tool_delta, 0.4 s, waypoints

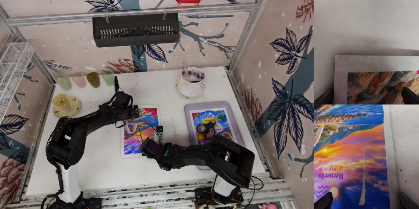R -24 879 338, -22 77 60, 97 22 8, 88. L -169 879 526, 11 85 51, 98 -19 10, 90. Camera 903, -1 83 55, 100 1 0

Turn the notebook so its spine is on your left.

R509512496498499501501 L510497486495501502501
